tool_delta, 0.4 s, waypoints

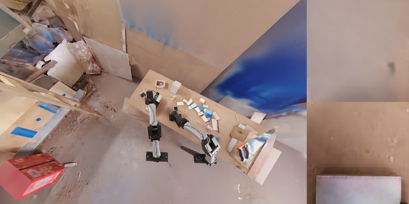R 230 1039 183, -3 88 48, 100 -1 7, 77. L 10 985 312, 18 94 29, 85 0 -52, 76. Camera 1058, 1 95 31, 100 -1 0

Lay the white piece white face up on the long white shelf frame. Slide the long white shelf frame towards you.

R499502496499499500459 L499501496499498501459
